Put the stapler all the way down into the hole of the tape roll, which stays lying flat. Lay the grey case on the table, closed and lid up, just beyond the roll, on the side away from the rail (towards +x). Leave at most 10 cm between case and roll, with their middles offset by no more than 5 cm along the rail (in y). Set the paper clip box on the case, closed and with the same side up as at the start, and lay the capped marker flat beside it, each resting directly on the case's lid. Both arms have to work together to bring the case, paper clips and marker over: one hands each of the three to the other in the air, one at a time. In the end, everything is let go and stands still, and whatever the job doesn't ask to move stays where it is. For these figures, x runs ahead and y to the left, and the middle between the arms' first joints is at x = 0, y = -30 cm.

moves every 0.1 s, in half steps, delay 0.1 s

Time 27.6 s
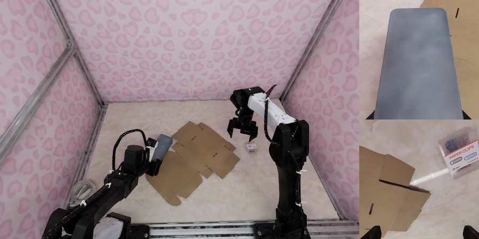C550 R580692384507599486596490475080 L465699356527565571593501463069

R584544536491426512500 L369532527494484499490
R559540525492440510500 L369520529497484497490
R527534510491458506500 L368502533503486497490
R510530506493472504500 L365486540509486496490
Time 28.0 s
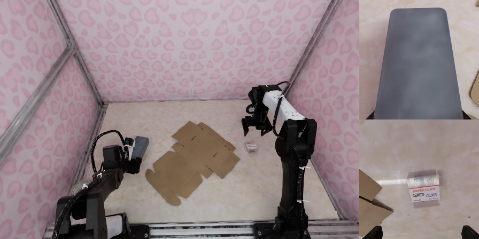C550 R593695389505599487600496503079 L440706359513570570598499482069

R501528504492484502500 L363480538512488497490
R500528502492492500500 L362480532512488497490
R498528500492494500500 L363492520510490498490
R500530500492496500500 L363504511510490498490
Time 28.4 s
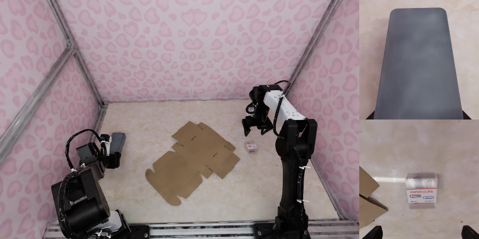C550 R593695390505599488600497509079 L413704364501568574600501499069

R500526498492498500500 L390528503509494496490
R500516498 L416548499507498496490
L464554502507506496490
L491550506507510496490
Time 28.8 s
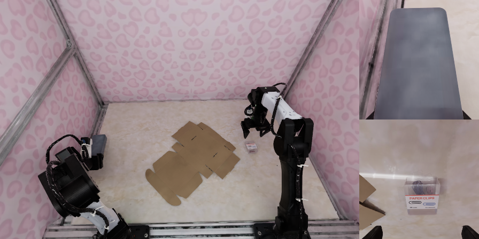C550 R593699390505599484599497510079 L396710363493567574600501508069

R502496500 L509532510510512498490
R501496498 L514524507509510496490
L519522502507510494490
L523524495504510491490
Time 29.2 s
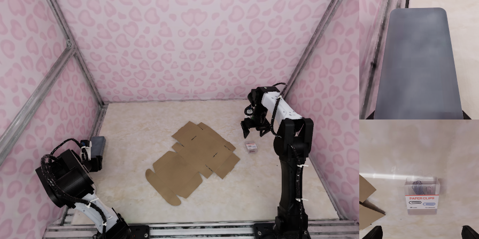C550 R593699390505599484599497510079 L393715365492565575600503508069

L527524492502508489490
L526522490501508487490
L526520490499508488490
L526520490499508488490
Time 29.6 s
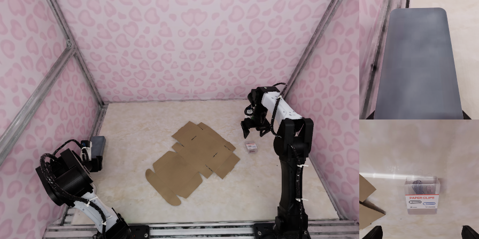C550 R593699390505599484599497510079 L393716365492564577600504507069

L526520490499508488490
L526520490499508488490
L522518491497506488490
L517512492498506492490
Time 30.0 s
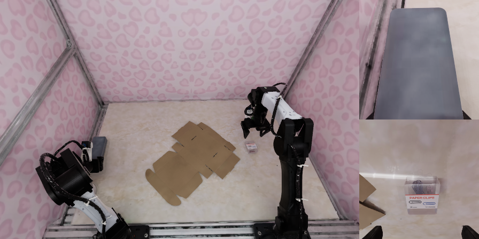C550 R593699390505599484599497510079 L395717365496564577600501505069

L509504496
L507504496
L505506495
L503506497
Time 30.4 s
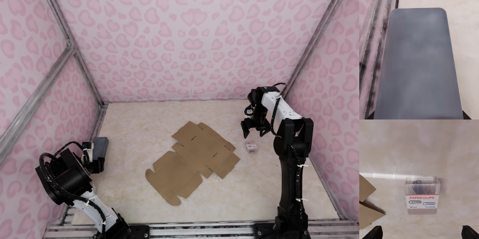C550 R593699390505599484599497510079 L396717364498564577600500503069

L501504498
hold
hold
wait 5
L500502498500498498526
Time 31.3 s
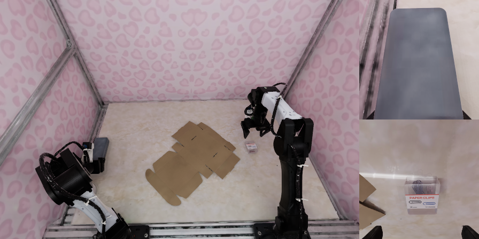C550 R593699390505599484599497510079 L396717364498564577600500503069

L501502498500498498526
L500502498500498498523
hold
L498504499
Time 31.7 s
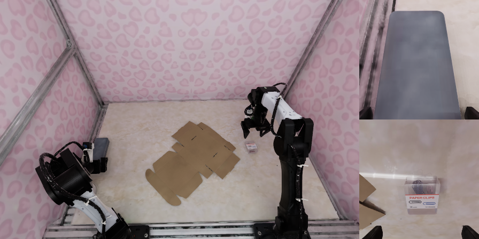C550 R593699389505599484599497510079 L396717364499564577600499502093

L498502499
L498504499
R500518502 L503494493495498497500
R501536504498498500500 L506486490493498496500
R501562504496498499500 L505460486493498497500
R502578508496498499500 L499428488
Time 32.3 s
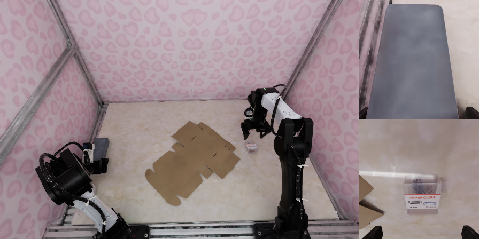C550 R593701388505598482599497511079 L398718363501566575600495503093

R501584506494498499500 L491410479501498506500
R501584506 L490410465503500505500
R500576508 L494432458501500504500
R499570506 L503448460501504504500
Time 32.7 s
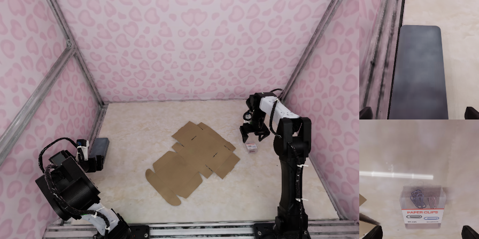C550 R593707388505598481599497511079 L396705360497564576600497506093

R500558508 L508462471500508502500
R499552506 L510470479500508502500
R499548504 L510478489501508504500
R500546502494498499500 L508480498503508505500
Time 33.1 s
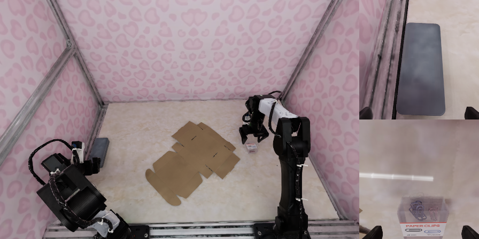C550 R593710389505598482599497511079 L396701354497565576600497507093

R500544500494498499500 L505480503503506505500
R500542500492498500500 L503482503503506505500
R500542498492498500500 L501482504503506505500
R500540498492498500500 L501480506504506507500
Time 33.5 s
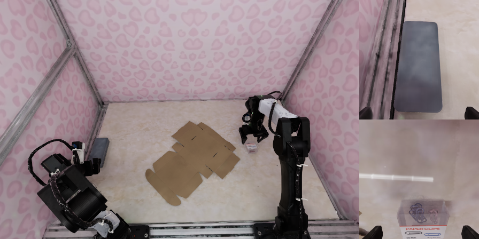C550 R593712389505598482599497511079 L396701354498566575600496506093

R500532500 L499482506503504505500
R501518504 L497484505503502505500
R499504506 L499492504
R499498506
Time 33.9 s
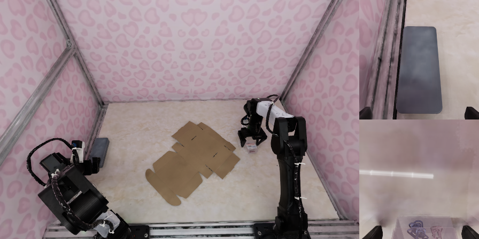C550 R593716388505598479599497512079 L396699354498564577600499504093

R499496504
R501496504
hold
hold
hold
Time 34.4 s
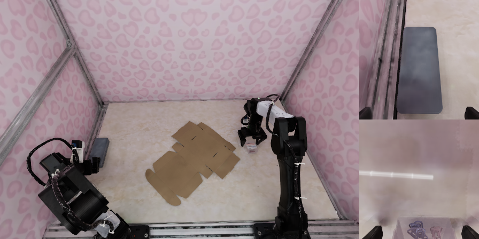C550 R593716389505598479599497512079 L396699354498564577600499504093

hold
hold
R500500498500500500460
R500500498500500500460
R500500498500500500460
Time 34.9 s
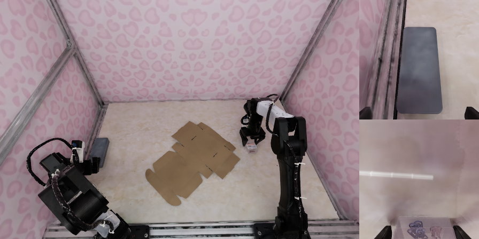C550 R593716389505598480599497512050 L396699354498564577600499504093

R500500498500500500460
R500500498500500500460
R500500498500500500460
hold
